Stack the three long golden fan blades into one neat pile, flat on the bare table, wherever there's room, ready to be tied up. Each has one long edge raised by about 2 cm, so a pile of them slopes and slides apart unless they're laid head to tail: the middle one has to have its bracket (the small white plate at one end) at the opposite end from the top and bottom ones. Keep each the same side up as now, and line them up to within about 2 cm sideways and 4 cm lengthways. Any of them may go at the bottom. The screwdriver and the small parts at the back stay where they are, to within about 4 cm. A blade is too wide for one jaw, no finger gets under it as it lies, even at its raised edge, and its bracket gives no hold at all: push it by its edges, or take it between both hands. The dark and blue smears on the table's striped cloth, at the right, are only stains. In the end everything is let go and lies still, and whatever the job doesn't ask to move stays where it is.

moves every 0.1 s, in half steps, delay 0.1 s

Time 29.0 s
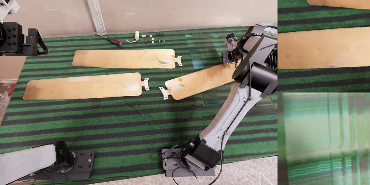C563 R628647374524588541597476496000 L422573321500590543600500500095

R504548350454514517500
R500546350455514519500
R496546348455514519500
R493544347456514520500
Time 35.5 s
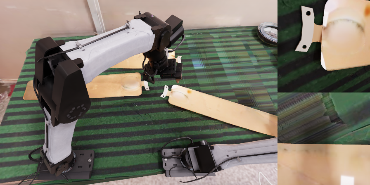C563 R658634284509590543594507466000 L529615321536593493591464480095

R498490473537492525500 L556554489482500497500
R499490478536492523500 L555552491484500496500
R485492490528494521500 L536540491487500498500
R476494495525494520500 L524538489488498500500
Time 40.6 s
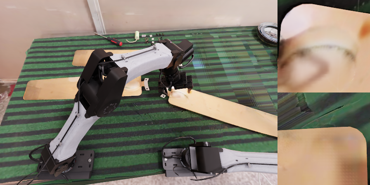C563 R668640272496570571591532473094 L547636319541589480590457492095

R499520510 L503536494
R499516510 L502534492
R502510508 L500530493
R501510509 L503526494
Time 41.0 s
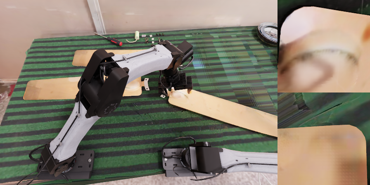C563 R668642272497570571591532473094 L547637319541589480590457492095

R501508509 L501526495
R501508509 L501526495
R500510507 L501524495
R500510507 L500516496
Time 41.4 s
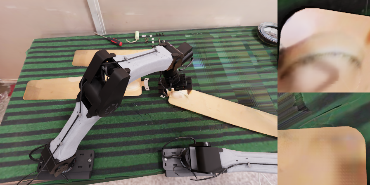C563 R668642273497570571591532473094 L547639318541589479590457492095

R499508503 L501504497
R501504502
R500504500
R500504500
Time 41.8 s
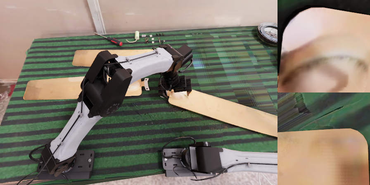C563 R668642273496569572590533473094 L547641318540589479590458493095

R502504499
R500504500
R499504498
R496504498
R496504498
R498504497
R497504499
R499504498
R499504498
R497504499
R499504498
R498504497
R499504498
R499504498
R496506498497498502500 L508498498
R495508496 L516498496
R495510496 L524496493
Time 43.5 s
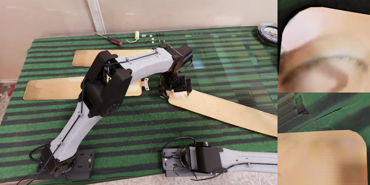C563 R668642274496569572591533473094 L548641318540589479590457493095

R493514495496498505500 L529500490501500497500
R493512495496498505500 L532504488498500497500
R493512495496498505500 L536502486499500494500
R494512497 L540498489498502492500
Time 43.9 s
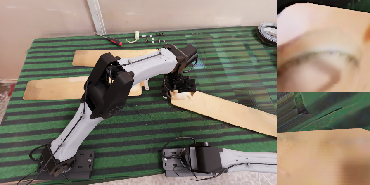C563 R668642274496569572591533473094 L551639316541589479590457492095

R491512496499500505500 L545496486499504491500
R486512499499500510500 L550492483499506487500
R477512504501500513500 L553488479500506484500
R461512508501498522500 L557482474499508478500
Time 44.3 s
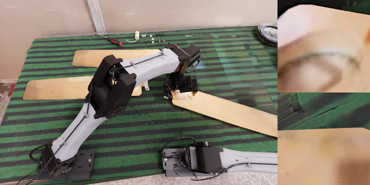C563 R669643273498570571592530473094 L553639317540589479590458493095

R446512515504498530500 L565478472499510475500
R430510522505498541500 L576470468498512469500
R413506529507496552500 L585462463498514464500
R418490531509496548500 L585454463499514462500
R424474532511498544500 L586444465499514462500
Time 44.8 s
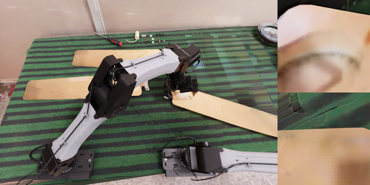C563 R669643273497570571592530474095 L553639316540589479590458493095

R425460534510498542500 L586432465499514462500
R427448533510498542500 L583420464499514462500
R427436533510498542500 L583410464499514462500
R428424535514498540500 L583406464499514462500
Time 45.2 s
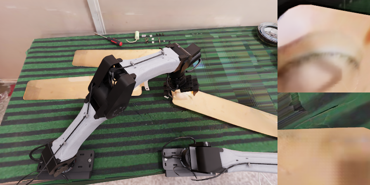C563 R669642273496571570591531473095 L553638317540589479590458493095

R427432537514498540500 L582414462499514462500
R427442537514498540500 L580428463497514463500
R425450538516498539500 L579440461498514464500
R426454540516500539500 L579440461497514463500
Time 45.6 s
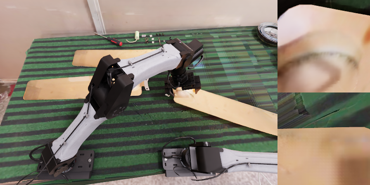C563 R669638272496572569591531473095 L553634317541589479590457493095

R428454539516500539500 L582444462499514462500
R428454539516500539500 L583444464499514462500
R431452540517500538500 L584444466499514462500
R431452540517500538500 L584444466499514462500
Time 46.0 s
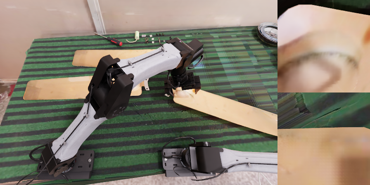C563 R669639272495572569591532473095 L553633316540589479591458493095

R421436547517498538500 L574430469500514461500
R412422555517498541500 L564418470502514460500
R392406569516496544500 L543406478505514460500
R396404569517496541500 L547406478506514458500
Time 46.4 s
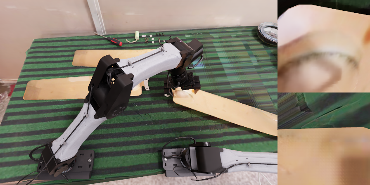C563 R667640273494572569590534473095 L551634316538590478591460494095

R409400562516498537500 L562398480506514455500
R404392566515498535500 L559388487511514450500
R407404555516500537500 L564400484509516451500
R388402571516498539500 L542396490512514452500
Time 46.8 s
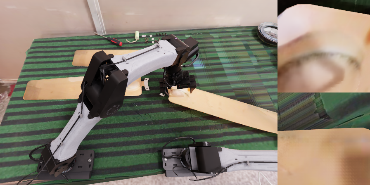C563 R663636276491572569590535475095 L546632316536591478592462495095

R402406566515498538500 L558398492512514449500
R386404575515496538500 L541398495513514451500
R400408562514498536500 L561404497514514448500
R392408562515498538500 L552406498515514450500
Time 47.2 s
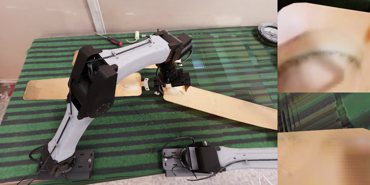C563 R658633281488572569590537477095 L539628317536591479593463496095

R383412569513498539500 L544412505519514448500
R388420562513498539500 L551416501517514449500
R377422571513496539500 L540418509519514448500
R372426574512496537500 L537420516520514447500
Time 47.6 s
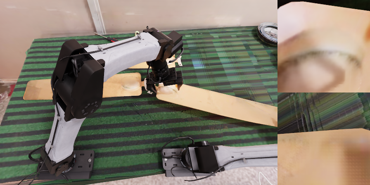C563 R652631286484572568590539479095 L532627318536592481593463497095

R382428563512498537500 L547424510519514448500
R375426567512498537500 L543422515521514449500
R370428567512498537500 L539422517523514448500
R378432556512498537500 L547424510521516449500
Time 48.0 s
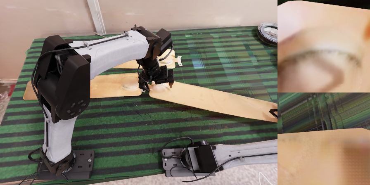C563 R644631292482572567590540482095 L523627320536592484593463498095

R374430561510496538500 L544424516521514449500
R367434562510496538500 L539426519524514449500
R375438551510498538500 L546430513521514451500
R364436557511496540500 L535428517522514450500
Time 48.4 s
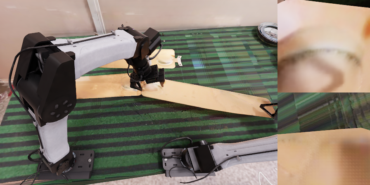C563 R636630298480572566590540484095 L514627321536592487593463498095

R364438557510496538500 L537428520525514451500
R375440547511498540500 L547430514521516451500
R368438551509496541500 L539430519522514453500
R359440551508496539500 L530434520522514453500
